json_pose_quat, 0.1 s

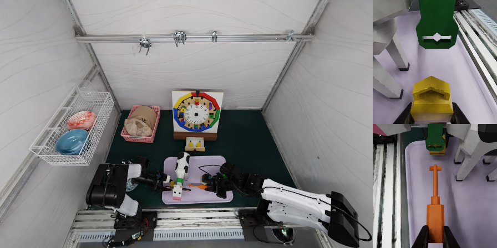R 116 -45 107, 12 70 -71, 99 -14 2, 19. L 149 146 44, -11 -89 -44, -99 14 -3, 37. Camera -121 64 881, 64 -1 -77, -2 -100 0
{"right": {"position": [0.116, -0.045, 0.107], "rotation": [0.244, -0.695, -0.608, -0.297], "gripper": 0.019}, "left": {"position": [0.149, 0.146, 0.044], "rotation": [0.392, 0.551, -0.644, 0.359], "gripper": 0.037}}

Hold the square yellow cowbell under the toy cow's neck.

{"right": {"rotation": [0.243, -0.694, -0.609, -0.297], "gripper": 0.007}, "left": {"position": [0.145, 0.143, 0.044], "rotation": [0.406, 0.548, -0.635, 0.364], "gripper": 0.027}}
